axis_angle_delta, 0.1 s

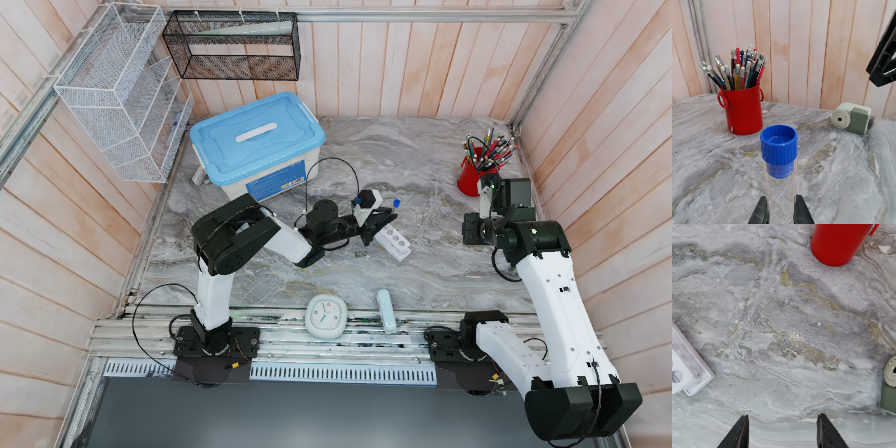R 226 -296 187, 58 0 -81, -1 -100 0, 39. L 283 -115 144, 34 -94 -2, -94 -34 1, 14. Camera -193 0 880, 52 3 -86, 2 -100 -1

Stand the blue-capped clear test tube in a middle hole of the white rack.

right gripper: 3.9
left position: 0.2 -0.5 0.6; rotation: -0.58 -0.81 0.00 1.9; gripper: 0.7
